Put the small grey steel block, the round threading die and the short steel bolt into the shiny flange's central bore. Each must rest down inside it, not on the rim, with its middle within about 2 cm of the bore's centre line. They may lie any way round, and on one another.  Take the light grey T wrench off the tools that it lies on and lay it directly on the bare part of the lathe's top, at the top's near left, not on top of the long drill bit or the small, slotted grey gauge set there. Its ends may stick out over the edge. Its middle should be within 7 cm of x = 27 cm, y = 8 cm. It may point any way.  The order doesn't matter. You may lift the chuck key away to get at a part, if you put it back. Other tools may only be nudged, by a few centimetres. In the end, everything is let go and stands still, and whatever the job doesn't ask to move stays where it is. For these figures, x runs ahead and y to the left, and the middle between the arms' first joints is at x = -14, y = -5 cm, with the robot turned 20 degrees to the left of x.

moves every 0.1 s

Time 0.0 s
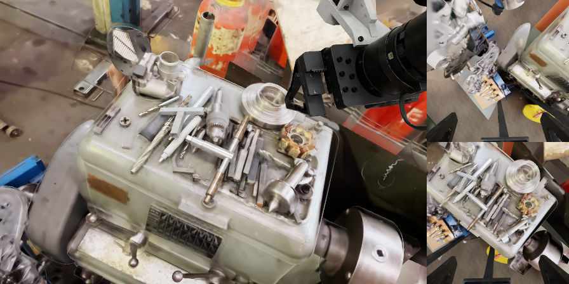C553 R550570325488590542596500528095 L419570285489589545596498528095

R488507505499496499460
R477515511499492498460
R467522516498488497467
R464525520499488497488
R466522522500489497494
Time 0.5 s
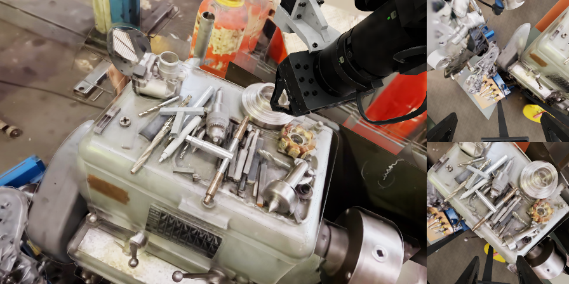C553 R541576327485592537592499539044 L419570285489589545596498528095

R466520522501489497500
R465520523501488497500
R465521522501488497500
R464522521501487497500
R464522521501487497500
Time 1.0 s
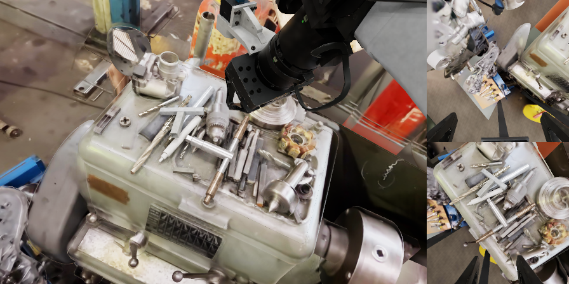C553 R526586335483593532584497554044 L419570285489589545596498528095

R464522520501487497500
R463521521501486497500
R462519521502486497500
R462515522502486497500
R461515522502485498500
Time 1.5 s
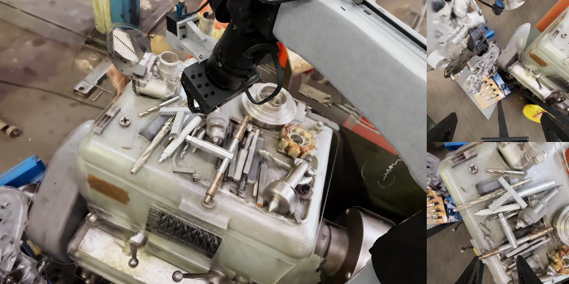C553 R513597342483595525573495568044 L419570285489589545596498528095

R461515522502485498500
R462517520501485498500
R462518519501485497500
R462518519501485497500
R462519518500485497500
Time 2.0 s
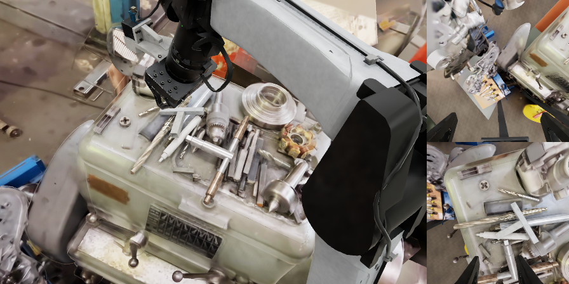C553 R499606351482596522560493579044 L419570285489589545596498528095

R463521516500485497500
R465524514499485497500
R467526511498485496500
R471529509497484496500
R476530505497485496500
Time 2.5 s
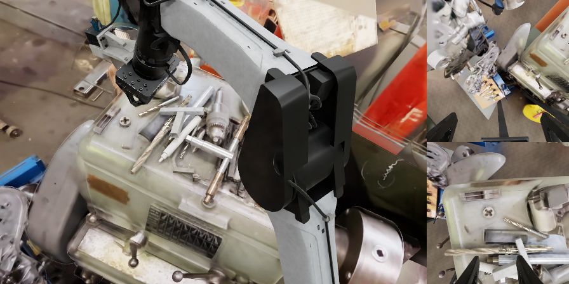C553 R486616359482597519546491588044 L419570285489589545596498528095

R482529501496486496500
R485524499497487497500
R487517499497490498500
R489514497497491499500
R490513496497492499500
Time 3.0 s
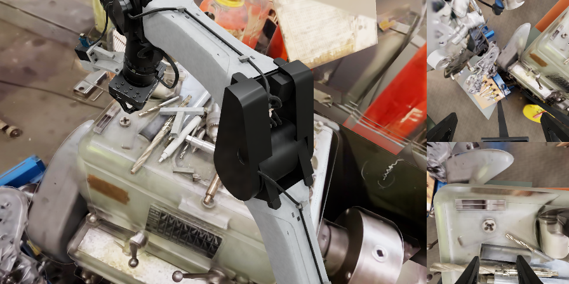C553 R482624361484597516536491593044 L419570285489589545596498528095

R492514494497493499500
R493514494497494499500
R493514495497494500500
R492514496497494500500
R492516496497494500500
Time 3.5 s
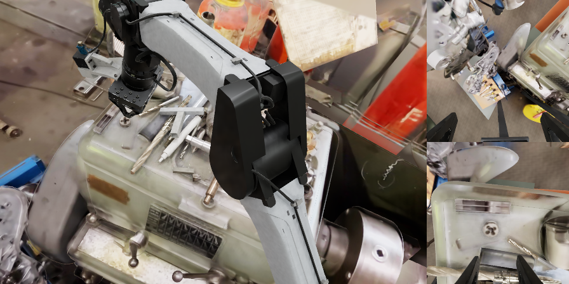C553 R482626361485598514531492595044 L419570285489589545596498528095

R492514497498495500500
R492509497498496501500
R492505497499497501500
R493505496498497501500
R493505496498497501500
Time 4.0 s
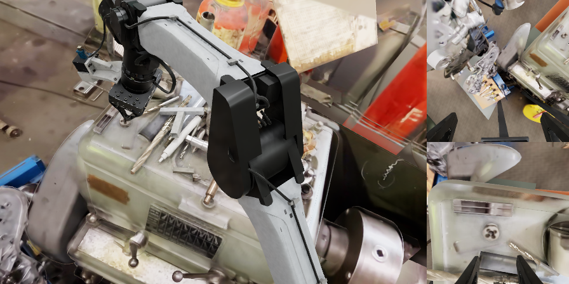C553 R481629361485598513529492595044 L419570285489589545596498528095

R493505496498497501500
R494504496
R497502496
R499500498
hold
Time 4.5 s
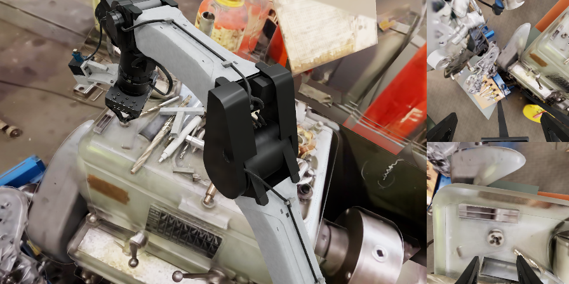C553 R479630360484598511527494596044 L419570285489589545596498528094

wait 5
R501504497
R500508494
R499512495
R496509499
R493501505504501503500
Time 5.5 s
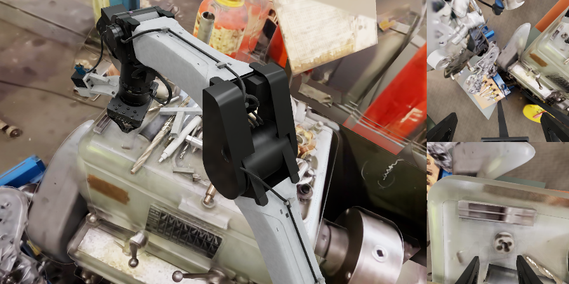C553 R480636358486599508526496597044 L419570285489589545596498528094

R493502505504501503500
R495502503502501502500
R496502503
R495503503
R495505503
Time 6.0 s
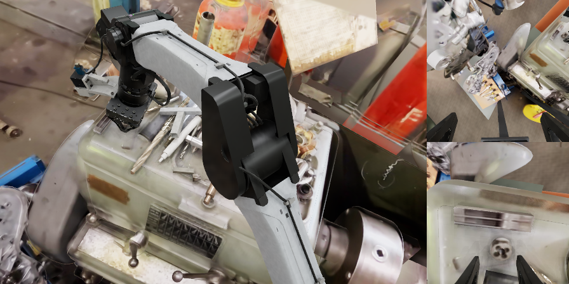C553 R479637359484598509526495596044 L419570285489589545596498528094

R494506504
R494507504
R493507505
R494505504
R495502503
